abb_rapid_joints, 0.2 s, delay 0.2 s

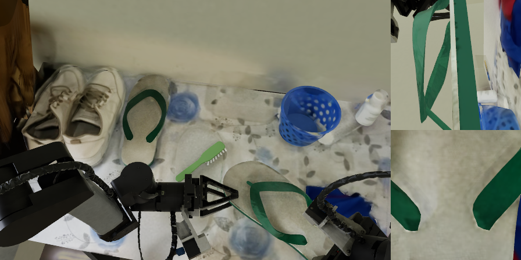R joints -12 58 42 -60 -23 -66, 198 -285 118, 30 33 -89, 83 -55 8, 73. L joints -46 124 43 83 36 96, 260 -99 118, 14 -99 2, 11 0 -99, 49. Camera -8 -74 799, 51 9 -85, 16 -99 0
T_ROB_R: MoveAbsJ [-12.1,58.2,42.0,-59.7,-22.6,-66.4], vmax, fine, tool0;
T_ROB_R: g_MoveTo 73.3;
T_ROB_L: MoveAbsJ [-45.7,123.9,42.6,83.0,36.0,95.5], vmax, fine, tool0;
T_ROB_L: g_MoveTo 49.0;

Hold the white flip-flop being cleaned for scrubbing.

T_ROB_R: g_MoveTo 32.2;
T_ROB_L: MoveAbsJ [-46.1,124.6,43.4,82.1,34.7,94.9], vmax, fine, tool0;
T_ROB_L: g_MoveTo 50.3;
